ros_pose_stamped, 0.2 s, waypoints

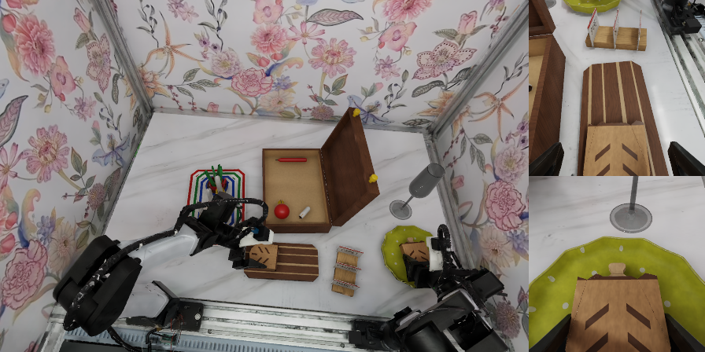R 214 -400 42, 80 14 -58, 17 -98 1, 72. L 179 53 88, -4 -83 -55, -100 5 -1, 89. Camera -101 41 899, 54 4 -84, 9 -100 2
right_pose: {position: {x: 0.2140, y: -0.3999, z: 0.0422}, orientation: {x: -0.886, y: -0.080, z: -0.456, w: 0.037}}
right_gripper: {position: 0.0721}
left_pose: {position: {x: 0.1786, y: 0.0532, z: 0.0879}, orientation: {x: 0.603, y: -0.642, z: 0.330, w: 0.339}}
left_gripper: {position: 0.0888}

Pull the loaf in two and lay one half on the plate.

right_pose: {position: {x: 0.2141, y: -0.4010, z: 0.0345}, orientation: {x: -0.885, y: -0.075, z: -0.458, w: 0.035}}
right_gripper: {position: 0.0698}
left_pose: {position: {x: 0.1786, y: 0.0532, z: 0.0878}, orientation: {x: 0.603, y: -0.642, z: 0.330, w: 0.339}}
left_gripper: {position: 0.0894}
